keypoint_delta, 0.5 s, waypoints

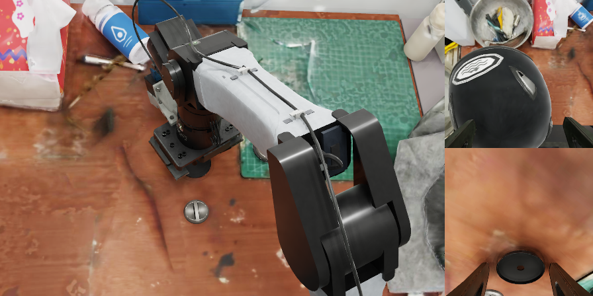R 48 785 360, 2 100 -1, 82 0 58, 65. L -294 498 257, -5 88 47, 100 2 7, 92. Camera 798, 10 89 43, 99 -11 0

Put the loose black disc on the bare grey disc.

R500501499517500512482500488 L500500500505500500496499500
